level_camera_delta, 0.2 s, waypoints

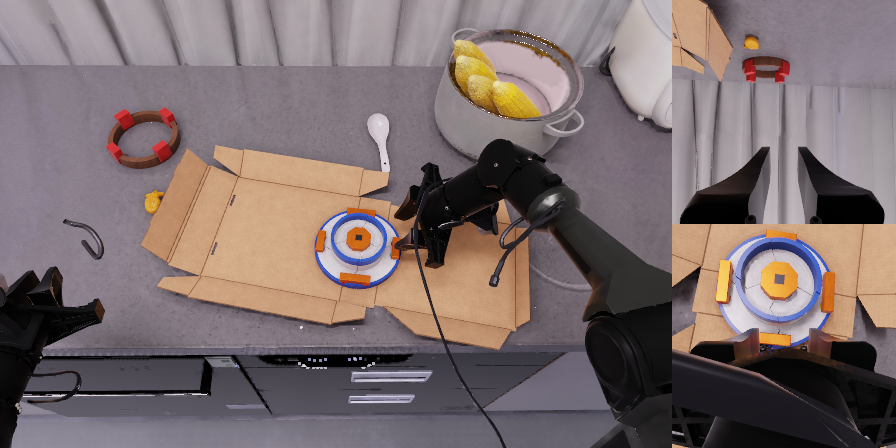R 111 640 380, -48 87 12, 5 -11 99, 47. L -348 509 230, -18 39 90, -98 0 -20, 20. Camera 711, 0 85 52, 100 0 0

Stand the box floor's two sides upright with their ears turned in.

R475464495530464480499 L500500500500500500499
